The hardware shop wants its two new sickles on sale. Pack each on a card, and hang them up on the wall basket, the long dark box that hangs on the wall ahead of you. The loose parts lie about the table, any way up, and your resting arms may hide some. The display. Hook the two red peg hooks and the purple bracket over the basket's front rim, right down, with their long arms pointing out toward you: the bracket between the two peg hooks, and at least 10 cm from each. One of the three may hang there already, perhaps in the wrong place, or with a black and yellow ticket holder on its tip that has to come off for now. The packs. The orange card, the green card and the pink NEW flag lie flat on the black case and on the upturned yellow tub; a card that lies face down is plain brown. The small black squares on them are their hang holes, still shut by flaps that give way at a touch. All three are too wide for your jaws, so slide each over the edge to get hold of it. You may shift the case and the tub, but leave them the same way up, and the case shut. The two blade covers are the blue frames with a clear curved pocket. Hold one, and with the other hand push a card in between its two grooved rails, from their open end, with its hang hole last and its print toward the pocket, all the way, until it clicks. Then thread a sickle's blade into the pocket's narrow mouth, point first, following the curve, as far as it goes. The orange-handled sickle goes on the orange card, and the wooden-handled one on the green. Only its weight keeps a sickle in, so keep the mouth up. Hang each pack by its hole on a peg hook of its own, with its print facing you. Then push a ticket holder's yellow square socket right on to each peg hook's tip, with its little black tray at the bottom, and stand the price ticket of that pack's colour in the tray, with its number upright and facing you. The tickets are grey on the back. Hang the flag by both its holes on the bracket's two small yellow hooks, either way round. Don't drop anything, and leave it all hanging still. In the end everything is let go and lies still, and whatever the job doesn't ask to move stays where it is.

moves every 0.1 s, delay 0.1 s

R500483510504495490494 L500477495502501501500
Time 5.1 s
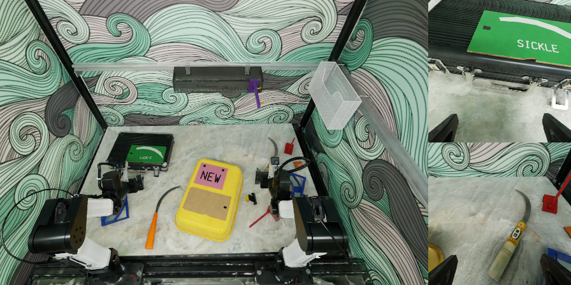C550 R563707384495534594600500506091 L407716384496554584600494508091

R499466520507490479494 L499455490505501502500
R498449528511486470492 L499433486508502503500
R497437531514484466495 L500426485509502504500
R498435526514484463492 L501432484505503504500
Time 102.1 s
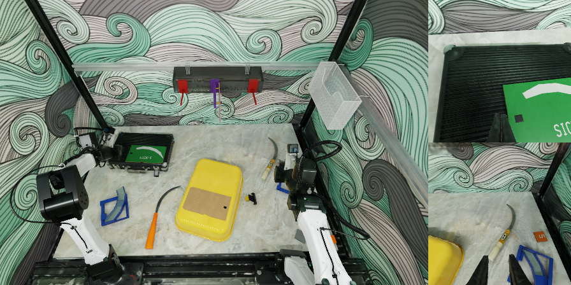C550 R568671370495537593600500505020 L393704415522560577597489480000

L503518500
L503517501
L503519501
L502521501
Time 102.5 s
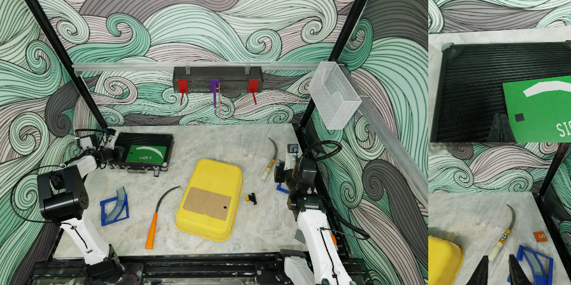C550 R568671370495537593600500505020 L393705415522559578597490480000

L502523501498502499500
L504526501497502499500
L506529500496502498500
L508527499496502498500
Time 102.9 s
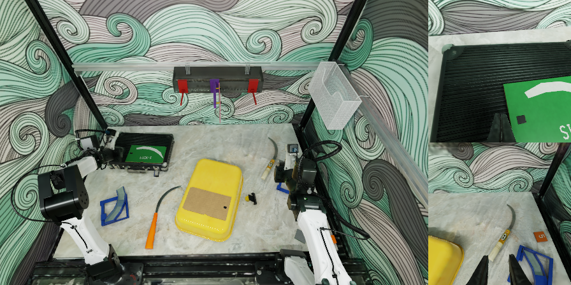C550 R568671371495537593600500505020 L393706415522558578597491479000

L511524499496502498500
L514521499497501498500
L515519499497501498500
L516518499496500498500
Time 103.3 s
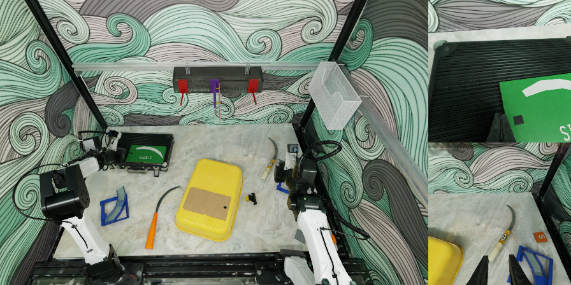C550 R568671371495537593600500505020 L395708415523558578597491478000

L515515500497499498500
L515513500497499498500
L515513499497499498500
L517513497496499498500
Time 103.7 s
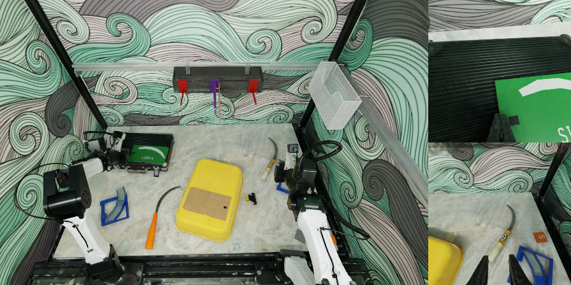C550 R568671371495537593600500505020 L400709415524558578597491476000

L518513496495498498500
L519513494495498498500
L519513494495498498500
L518513494495498498500
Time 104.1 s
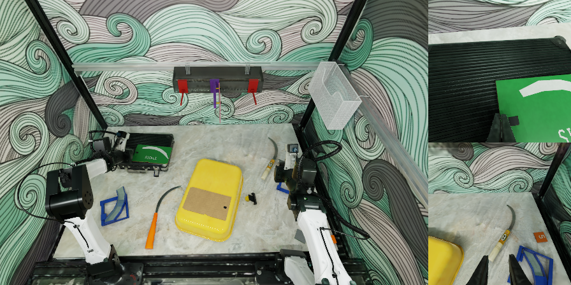C550 R568671371495537593600500505020 L405709415524557578597492476000

L517513494495499498500
L516513494495499498500
L515513494495499498500
L514513494494498497500
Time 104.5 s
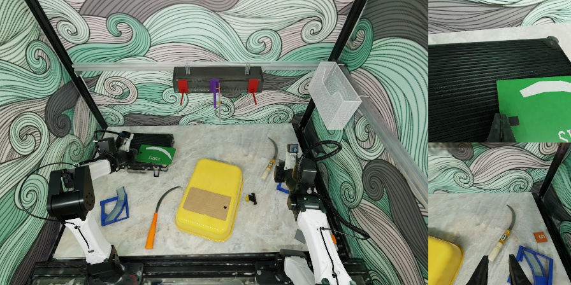C550 R568671371495537593600500505020 L409709415524557579597492476000

L513513494494498498500
L513513494494498498500
L512513494495499498500
L510513494495499498500
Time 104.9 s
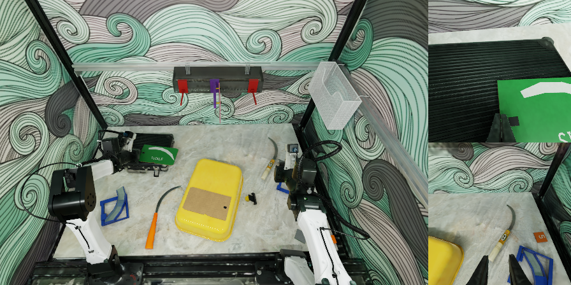C550 R568671371495537593600500505020 L412709415524557578597491477000

L507513494495499498500
L505513494495499498500
L505513494495499498500
L505513494494499498500
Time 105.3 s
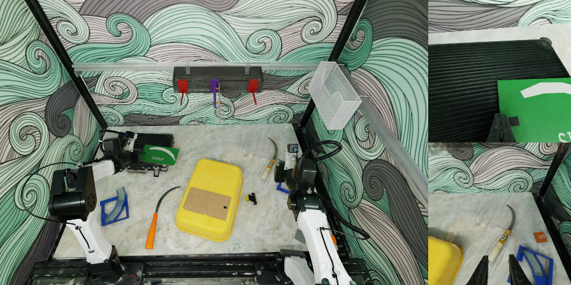C550 R568671371495537593600500505020 L413709415524557579597491477000

L505513494495499498500
L504513494495500499500
L503512494495500499500
L502512494495500499500
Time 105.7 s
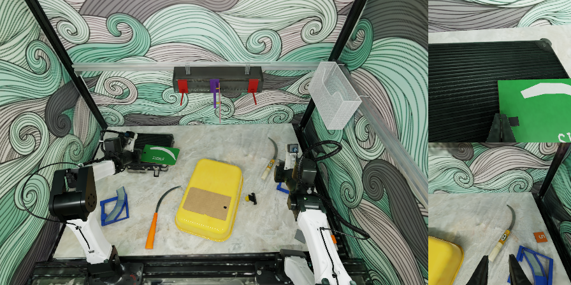C550 R568671371495537593600500505020 L413709415523557579597490478000

L502512494495501499500
R490493509503496501500 L498510496496500500500
R480486519505492502500 L494508497497500500500
R472480527508489503500 L491505499499500500500
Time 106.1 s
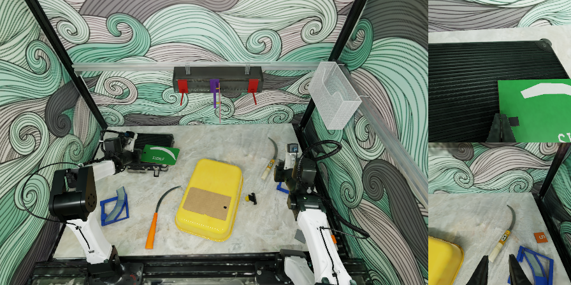C550 R567670373493537593600500507020 L413709415523557579597490478000

R475480522508490503500 L490505499
R475478522509490504494 L489503500
R473476524510489504494 L489501500
R468474529510487505500 L487498501500500500500
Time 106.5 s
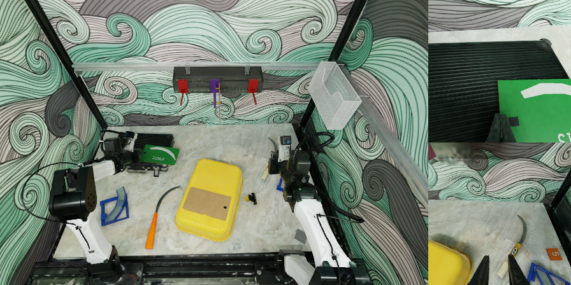C550 R560666381484530594599502517015 L413709415524557579597489478000

R474479522508490504500 L486498502
R474478521509490504500 L486494502
R472476522510489504500 L485489503
R467474527510487504500 L484484503
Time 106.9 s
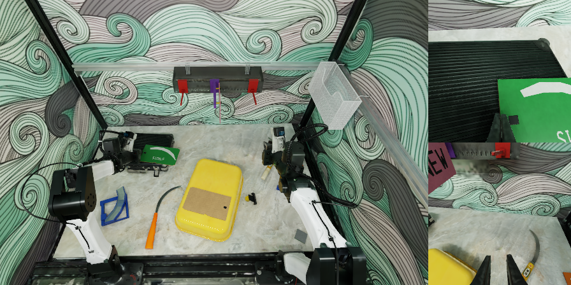C550 R552661389474523594596503526015 L413709415526557578597488477000

R474479521508489504500 L484484503
R473478520508489504494 L484477504503499503500
R472477521509488504494 L485470505504499503500
R467475526510486504500 L485463507505499503500
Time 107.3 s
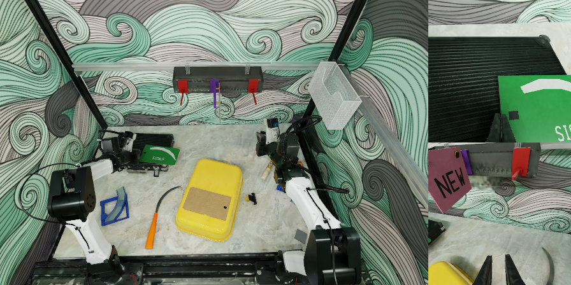C550 R545655397464515592593503536009 L413709413526561575596486478000

R473482519507489504500 L485463509507499503500
R473481518507489504500 L485463512509499503500
R471479519508488504500 L485463515512499504500
R467476525509486504500 L485462517513499504500
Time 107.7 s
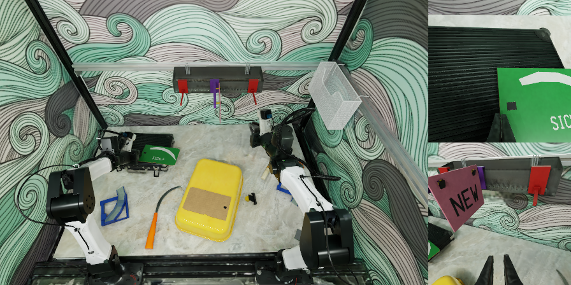C550 R537649405454507589589503546009 L412709411527565571596484479000

R474484518507489503500 L485462518513499504500
R474484517507488503500 L485462518513499504500
R472482518507488504500 L487465517512499503500
R468478523508487504500 L492473513510499503500
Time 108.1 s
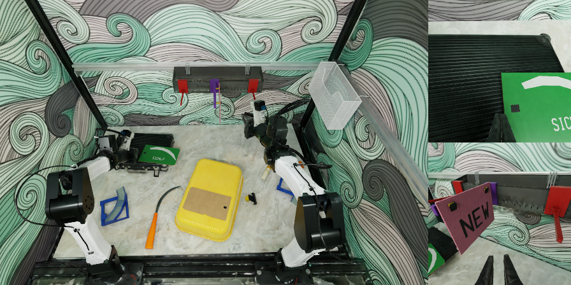C550 R530644413445498584584501555009 L409703413525561575597487479000

R473485517506488503500 L497485508507500502500
R477489513505489503491 L500495504503500501500
R480491511504491502491 L500500502
R481491511504492502500 L500502501
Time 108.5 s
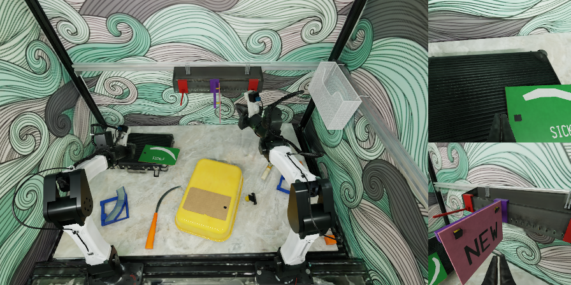C550 R524639419439492579579499561000 L409699415524557578597490478000

R482494509502492502500 L500502501
R485497507501493502500 L500502500
R487499506501494501500 L501503500
R488501505500495501500 L501503500
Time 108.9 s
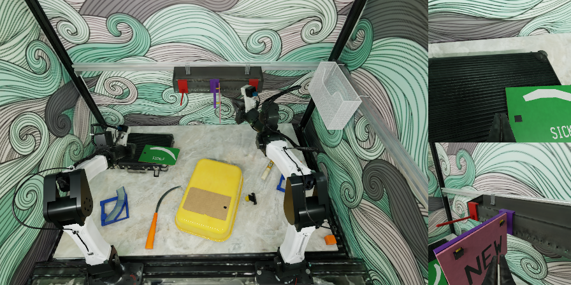C550 R520636423434487574575498566000 L408699415524557579597490478000

R488501505500495501500 L501502500
R488501505500495501500 L500503500
R489501506500495501500 L500502500
R491504504499496501500 L500502500
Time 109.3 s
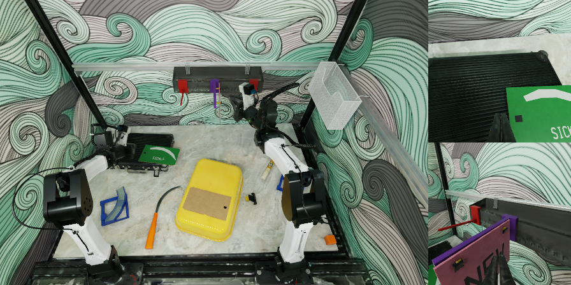C550 R517634425432485572573497568000 L408699415523557579597490478000

R493505502499497501500 L500502500
R494507501498498501500 L500502500
R495506500 L501502500
R495507501498498500500 L500502500
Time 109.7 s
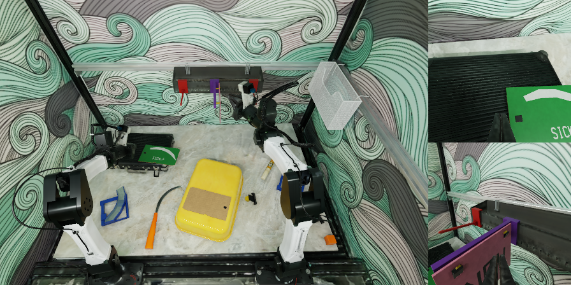C550 R517633425431484571572497569000 L408699415523557579597490478000

R496508501498498500500 L500502500
R496507501
R497505501 L501502500
R498502500 L501502500
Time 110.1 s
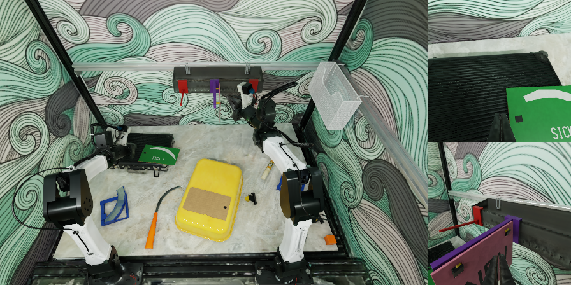C550 R516635426430485570571498570000 L408699416523557579597490478000

L500502500
L500502500
L500503499
L500503499
L500503499
L500503499
L500502499
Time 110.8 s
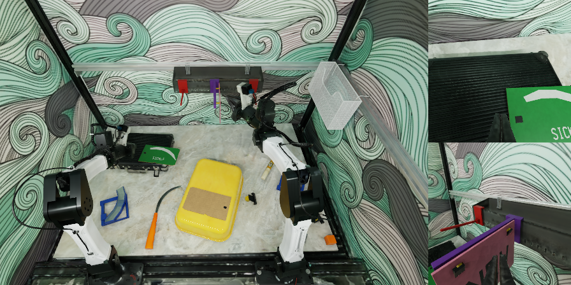C550 R516635426430485570571498570000 L408699416523557579597490478000

hold
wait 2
R496500504
R492500509
R489502512
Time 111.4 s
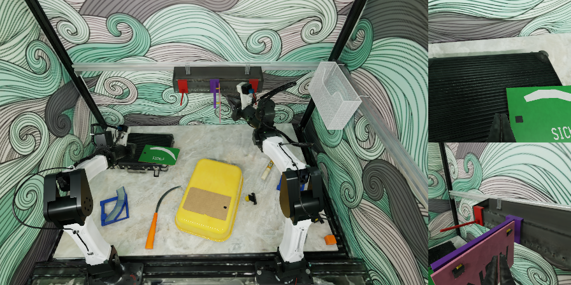C550 R515634426430484569571497571000 L408699416523557579597490478000

R488505512
R492506509
R495505507498502500500
R497504505498503500500
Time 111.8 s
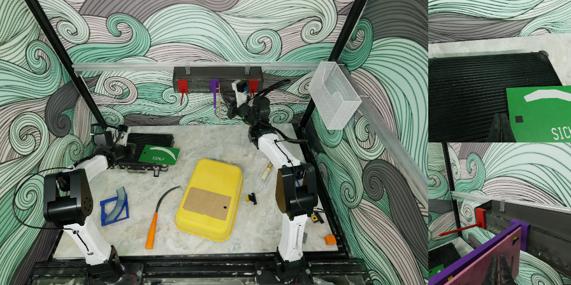C550 R511635429428484568569497572000 L408699416523557579597490478000

R498503504498503500500
R497503504498503500500
R498504504498503500500
R497504504
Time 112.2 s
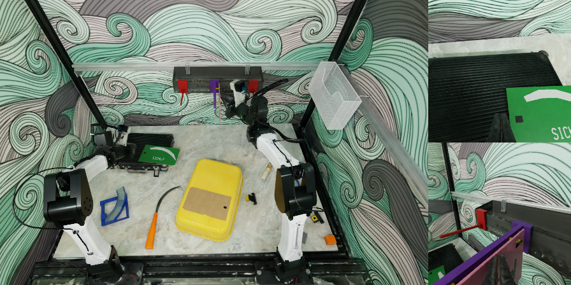C550 R509634429429484568569497572000 L408699416523557579597490478000

R497505503
R497504503
R497504503
R498504504
